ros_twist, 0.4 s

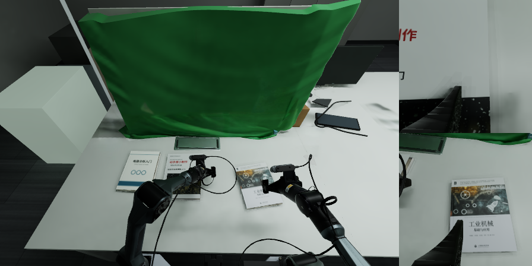R 283 -257 209, 68 9 -73, 13 -99 0, 98. L 419 43 42, 52 -15 -84, -4 -99 15, 90. Camera -71 48 906, 67 2 -74, 1 -100 -1

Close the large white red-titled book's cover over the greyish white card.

right_twist: {linear: {x: 0.000, y: 0.000, z: 0.000}, angular: {x: 0.00, y: 0.00, z: 0.00}}
right_gripper: {position: 0.099}
left_twist: {linear: {x: -0.021, y: 0.039, z: 0.128}, angular: {x: 0.04, y: 0.02, z: -0.05}}
left_gripper: {position: 0.090}
